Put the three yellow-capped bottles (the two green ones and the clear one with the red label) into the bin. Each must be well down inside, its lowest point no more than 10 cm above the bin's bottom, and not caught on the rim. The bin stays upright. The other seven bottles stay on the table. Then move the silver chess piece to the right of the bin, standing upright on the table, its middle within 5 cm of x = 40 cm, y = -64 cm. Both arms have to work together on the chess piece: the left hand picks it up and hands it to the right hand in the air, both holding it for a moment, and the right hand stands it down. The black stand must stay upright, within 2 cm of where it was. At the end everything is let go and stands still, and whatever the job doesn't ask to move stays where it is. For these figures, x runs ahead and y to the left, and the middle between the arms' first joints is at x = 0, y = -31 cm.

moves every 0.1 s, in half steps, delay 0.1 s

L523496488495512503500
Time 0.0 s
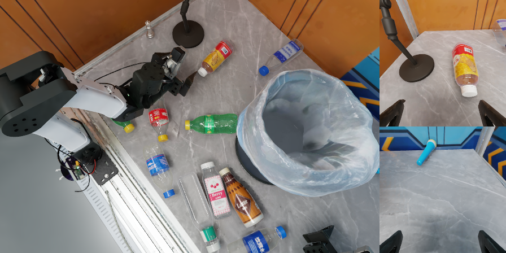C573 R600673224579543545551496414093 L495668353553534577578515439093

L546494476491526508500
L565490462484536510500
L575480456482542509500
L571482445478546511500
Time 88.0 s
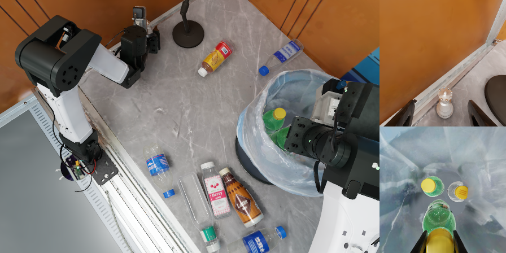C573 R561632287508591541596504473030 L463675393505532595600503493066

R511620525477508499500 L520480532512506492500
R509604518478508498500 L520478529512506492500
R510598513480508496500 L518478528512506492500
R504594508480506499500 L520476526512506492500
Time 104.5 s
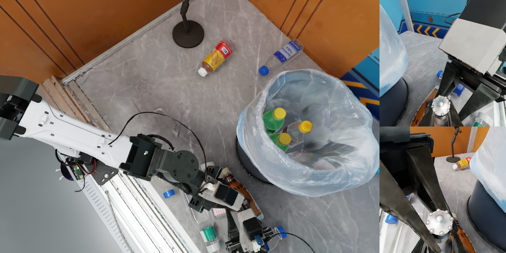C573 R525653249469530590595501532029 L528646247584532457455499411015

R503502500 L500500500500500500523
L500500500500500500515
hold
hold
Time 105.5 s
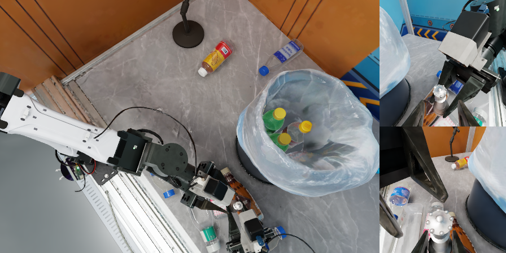C573 R527654248471530591595501530029 L523641249585529456454499411042

R553524474500508500500 L429506530506504515511
R541520487500504500500 L447524521506504518506
R548514495501506498500 L460524517504502517509
R556504502504510495500 L471520513506502515509
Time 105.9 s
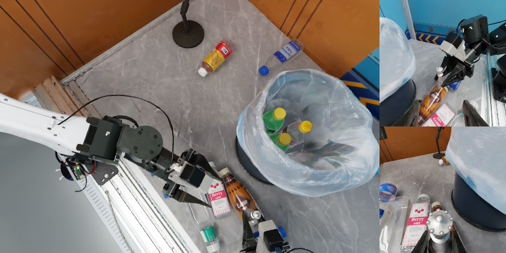C573 R537657244480531593598502520029 L514633254585526455453500412055

R573502506505514494500 L475504511504502511505
R559496507505512494500 L481498510504502508500
R562494507505512494500 L492504506502500507500
R570492506506514492500 L499514504502498507500
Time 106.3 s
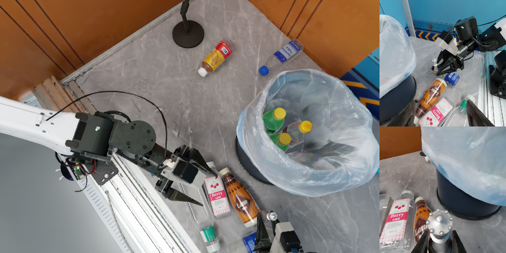C573 R547660243490532594599503510029 L511632255585528455453499412062

R587498501505520494500 L505524504502496507500
R567498503505514494500 L505524504502496507500
R567496501505514491500 L505524504502496507500
R575496500505516491500 L505524507502496507500
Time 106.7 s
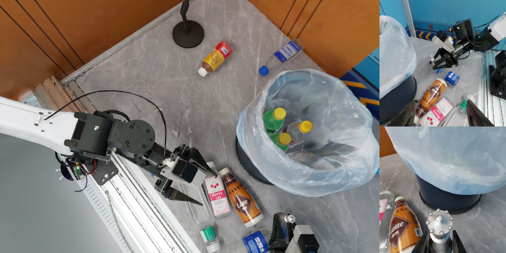C573 R558663242501532595600503498029 L511632255585528455453499412062

R590502494504522493500 L505524507502496507500
R572500497504516493500 L503520505501496506500
R573500493504516493500 L502518504
R577500488504518493500 L502518504
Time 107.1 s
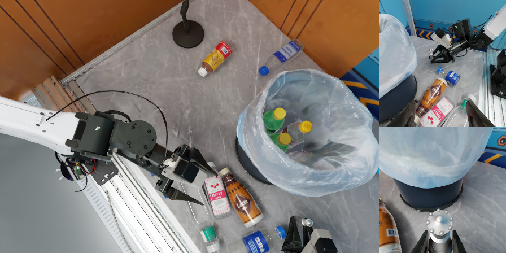C573 R570665239512532594599503487029 L511632256585529456454499411062

R591506484504522493500 L502518504
R571504489502518494500 L502518504
R571504486502518494500 L500518503
R576504483502520494500 L500516503
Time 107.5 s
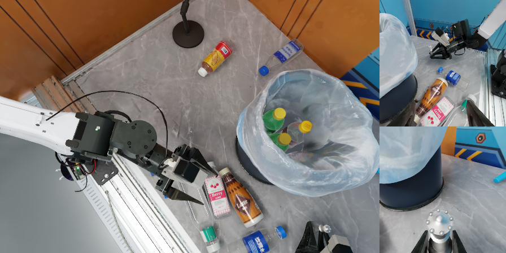C573 R581668236523532592597502475029 L511633256585530456454499411062

R590510476502524494500 L502512501
R572508482504518495500 L502508501
R572510482504520495500 L500508500
R576510480502524494500 L500506500
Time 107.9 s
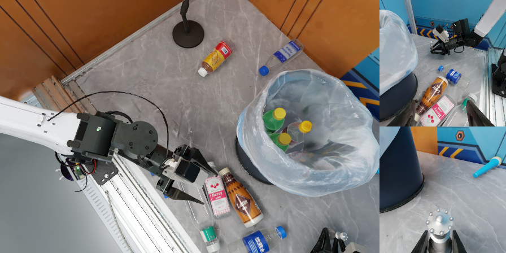C573 R592671231534532589593501464029 L511634256585531457455499411062

R588514474501530496500 L500506500
R571508480501524496500 L500506500
R553520486502516494500 L500506500
R538530492502510494500 L500504500
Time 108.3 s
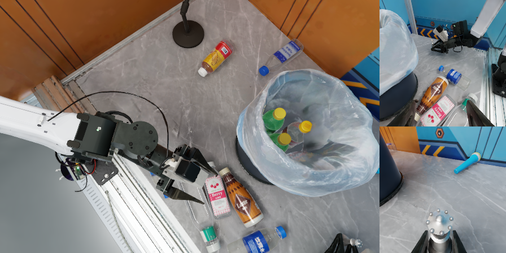C573 R602674227545531583588500452029 L511634256585531457455499411062

R528530494503506497500
R515524497501504498500
R506512499
R498518499501500498500
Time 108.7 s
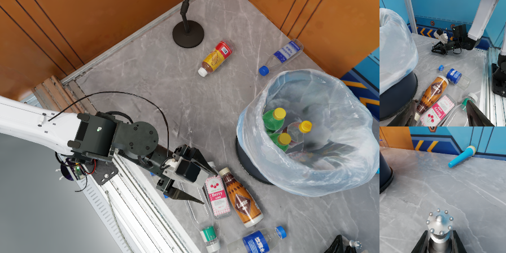C573 R604679226548532582586501449029 L511634256585531457455499411062

R494524498
R490528497499500504500
R491522498
R493514505497496503500
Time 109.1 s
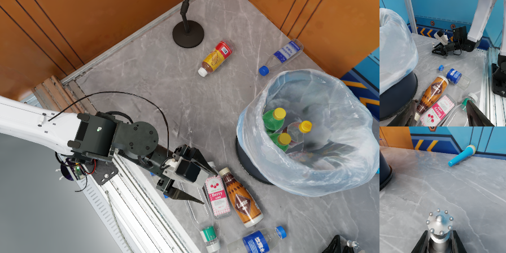C573 R604681226548531582586501449029 L511634256585531457455498411062

R495506509499494502500
R493502515499490502500
R494500516500490500500
R496500515500490500500
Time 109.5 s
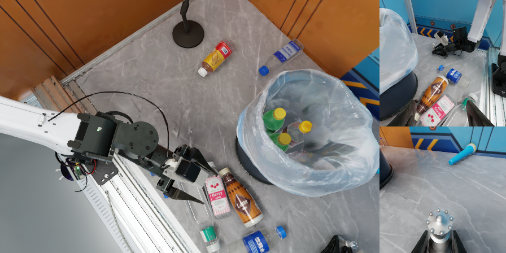C573 R603682226548532582586502449029 L511634256585531457455498411062

R498498512500492500500
R498500512500492500500
R497500510500492500500
R497500510500492500500
R497500510500492500500
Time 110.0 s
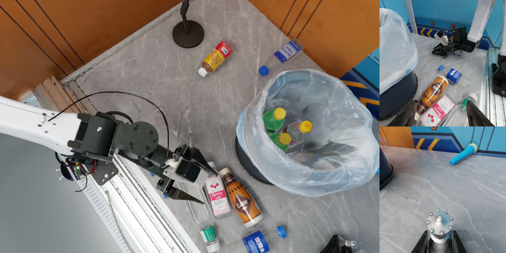C573 R603682226547532582586502450029 L511634256585531457455498411062

R497500510498494499500
R500500510498494499500
R500500510498494499500
R500500510498494499500
R500500510498494499500
R500500510498494499500
R498500509500494500500
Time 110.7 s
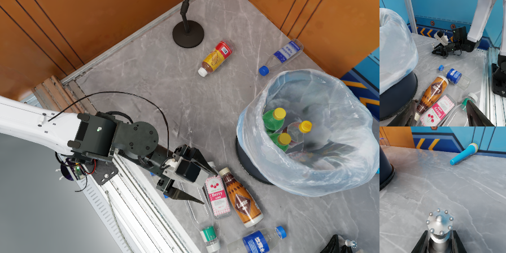C573 R603682226547532582587502450029 L511634256585531457455498411062

R495500506
R493502505
R496502505
R496500505
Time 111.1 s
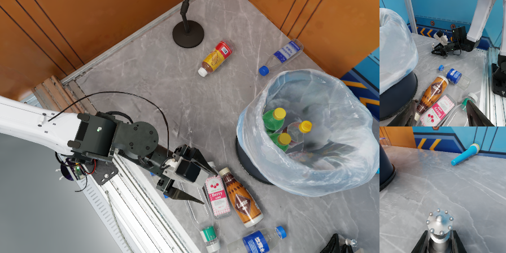C573 R603682227546532583587502451029 L511634256585531457455498411062

R497500503
R497500503
R497500503
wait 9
R500506500
R500510500
R500516500
R500524500
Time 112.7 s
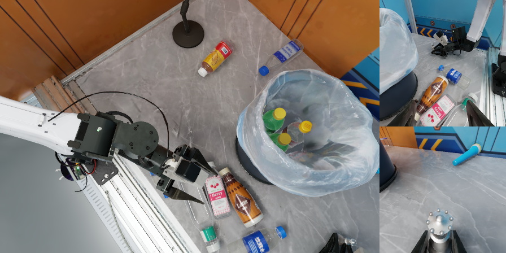C573 R603682227545532584588502452029 L511634256585531457455498411062

R500522500
R503518500
R503506500
R503504500
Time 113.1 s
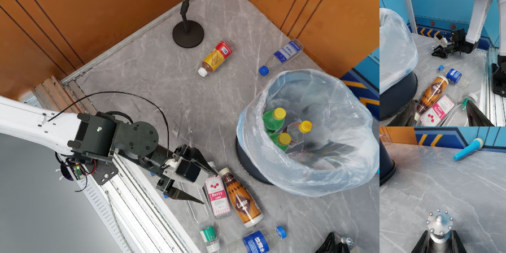C573 R603685227544533584588503452029 L511634256585531457455498411062

R500504500500500497532
R498506499500500497532
R498506499501500498519
R500506497
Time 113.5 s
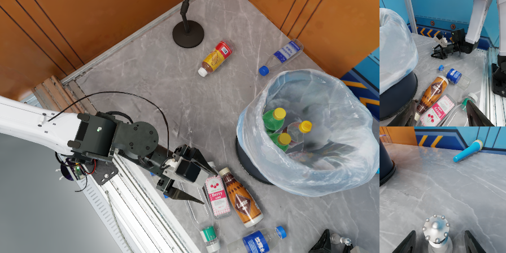C573 R603685227544532584588502453059 L511634256585531457455498411062

R498506499
R500506497
R487504484499500502500
R473502470498498506500
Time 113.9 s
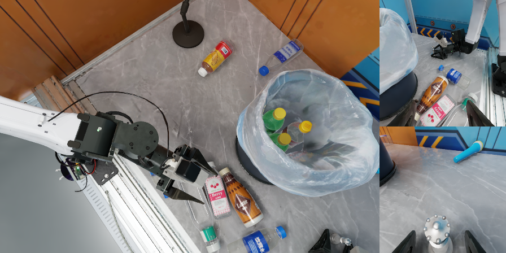C573 R603685227544531584588502453060 L511634256585531457455498411062

R466492459498498506500
R467480452496500507500
R473468460495500506500
R474466466494498508500
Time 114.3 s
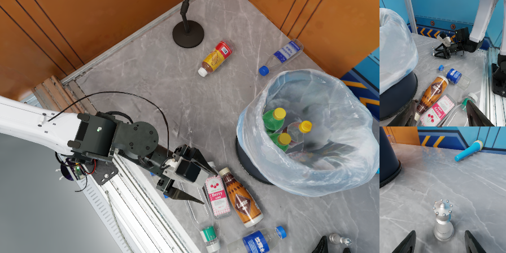C573 R599682223543532584589502454060 L511634256585531457455498411062

R483462473492498506500
R491460477491500508500
R489466478490500512500
R489468478489500514500
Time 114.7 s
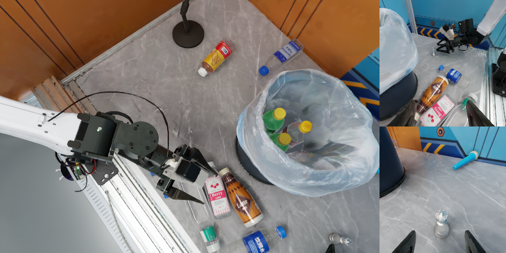C573 R599671220544533584589498454060 L511634256585531457455498411062

R485482480489502517500
R482494480490502518500
R484516484492504516500
R491526485493506515500
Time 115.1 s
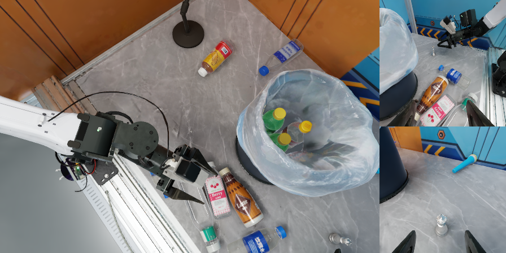C573 R598665218542537583589498455060 L511634256585531457455498411062

R496524489494506511500
R500518490495506506500
R500516490496506505500
R502514488496506505500
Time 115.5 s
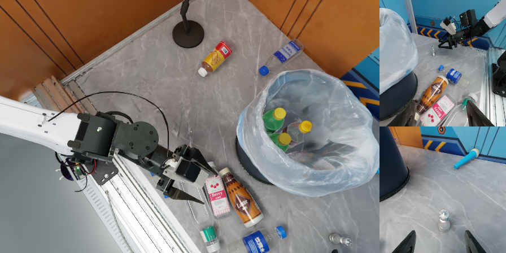C573 R597667218541539582589501455060 L511634256585531457455498411062

R502514488496506505500
R502514488496506505500
R502512491497506503500
R502512491497506503500
R501512493497504503500
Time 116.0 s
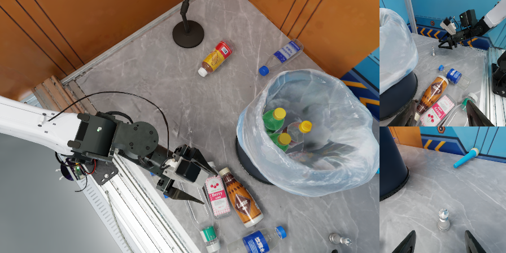C573 R597667217542540582589501454060 L511634256585531457455498411062

R501510493
R501510493
R501510493
R501510493
R501510493
R501510493
R501510493
R499510494
R499510494
R498508496
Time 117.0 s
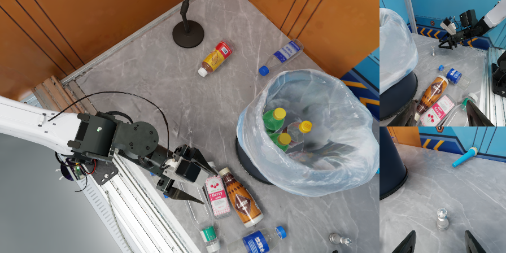C573 R597667217542540581589501454060 L511634256585531457455498411062

R497508497
R497508497
R497508497
R497508497
R497508497
R497508497
R496508499
R496508499
R496508499
R496508499
R496508499
R497506500
R498504499
hold
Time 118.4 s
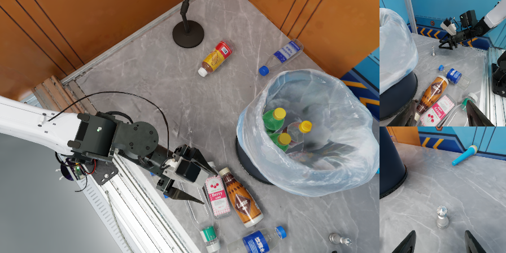C573 R597668216542541581588501453060 L511634256585531457455498411062

hold
hold
hold
hold
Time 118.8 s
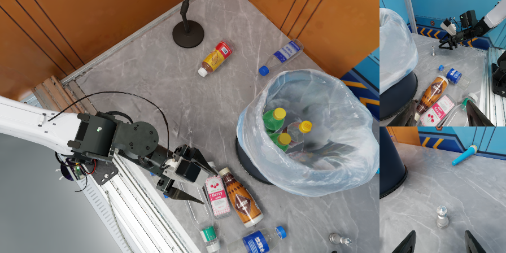C573 R597668216542541581588501453060 L511634256585531457455498411062

hold
hold
hold
hold
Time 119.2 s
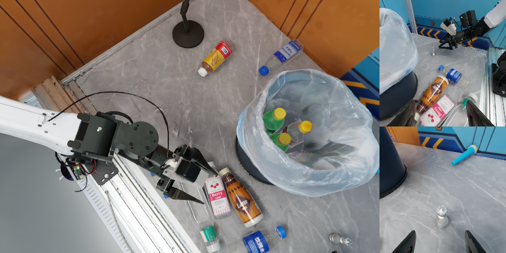C573 R597668216542541581588501453060 L511634256585531457455498411062

done
